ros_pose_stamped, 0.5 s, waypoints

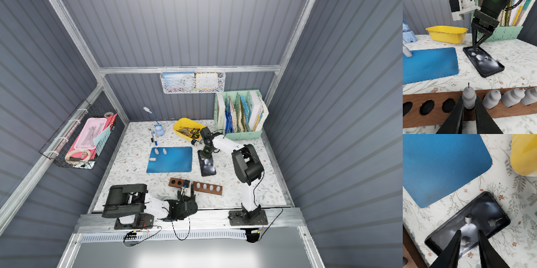R 365 -81 62, 15 26 -96, 85 -52 -1, 27. L 171 2 53, 90 -27 -33, -27 -96 4, 19. Camera -130 -60 892, 63 -1 -77, -3 -100 -1
right_pose: {position: {x: 0.3651, y: -0.0807, z: 0.0618}, orientation: {x: -0.862, y: -0.483, z: -0.128, w: 0.077}}
right_gripper: {position: 0.0272}
left_pose: {position: {x: 0.1714, y: 0.0017, z: 0.0528}, orientation: {x: 0.811, y: -0.100, z: 0.569, w: 0.095}}
left_gripper: {position: 0.0192}

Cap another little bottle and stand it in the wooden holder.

right_pose: {position: {x: 0.3639, y: -0.0813, z: 0.0592}, orientation: {x: -0.864, y: -0.483, z: -0.124, w: 0.076}}
right_gripper: {position: 0.0278}
left_pose: {position: {x: 0.1725, y: 0.0007, z: 0.0502}, orientation: {x: 0.811, y: -0.102, z: 0.568, w: 0.094}}
left_gripper: {position: 0.0146}
